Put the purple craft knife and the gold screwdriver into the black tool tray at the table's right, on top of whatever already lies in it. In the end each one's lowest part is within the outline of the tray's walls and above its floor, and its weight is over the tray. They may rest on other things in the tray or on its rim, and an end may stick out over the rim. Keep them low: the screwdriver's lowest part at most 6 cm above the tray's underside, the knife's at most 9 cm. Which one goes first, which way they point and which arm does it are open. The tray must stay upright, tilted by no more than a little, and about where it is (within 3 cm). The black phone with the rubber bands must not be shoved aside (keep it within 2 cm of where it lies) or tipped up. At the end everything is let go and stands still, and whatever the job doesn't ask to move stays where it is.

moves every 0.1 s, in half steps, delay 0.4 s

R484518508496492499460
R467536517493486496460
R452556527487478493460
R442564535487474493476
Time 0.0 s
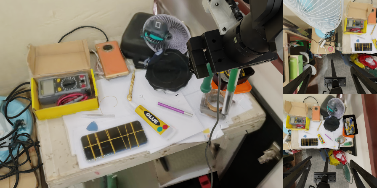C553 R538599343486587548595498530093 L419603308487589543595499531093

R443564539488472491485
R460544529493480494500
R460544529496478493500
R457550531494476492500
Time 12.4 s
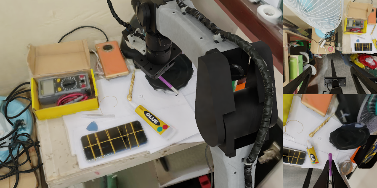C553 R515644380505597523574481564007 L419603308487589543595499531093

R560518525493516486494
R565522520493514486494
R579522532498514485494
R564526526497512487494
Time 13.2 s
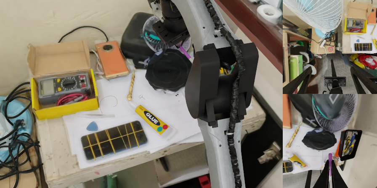C553 R532637396520595524585471545007 L419603308487589543595499531093

R562546540503508486494
R561554546503508486494
R564558551506510485494
R553560544503508486494
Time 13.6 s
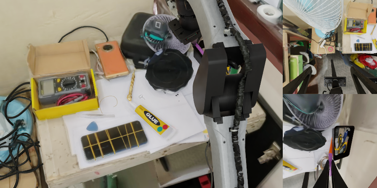C553 R543638399526594523586466539007 L419603308487589543595499531093

R546560538505508489494
R533554533506504491494
R526556529504504493494
R524548527506504493494
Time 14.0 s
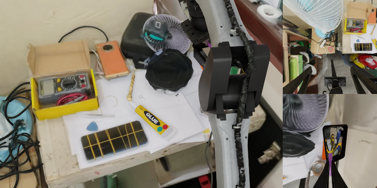C553 R551641403531592524586462535007 L419603308487589543595499531093

R522536526508504494494
R519540521503504495494
R518532519503504495494
R516532518503502495494
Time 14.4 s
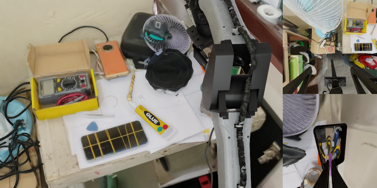C553 R557648406535591523586459531007 L419603308487589543595499531093

R516538518503502495494
R517542516
R514538512
R512530511
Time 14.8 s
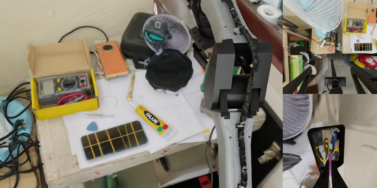C553 R559650407537590524586457529007 L419603308487589543595499531093

R508530508
R506526508
R506524508
R507526506
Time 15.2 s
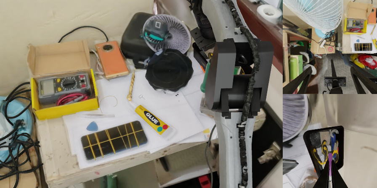C553 R561652409537589525585456528007 L419603308487589543595499531093

R507526506
R507526506
R507526506
R507524506
R507526506
R505524505
R505524503
R503524503
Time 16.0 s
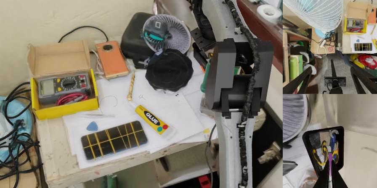C553 R561653409537589526585456528007 L419603308487589543595499531093

R503524503
R503524503
R503524503
R503524503
R503524503
R502522500
R502514500
R502504500
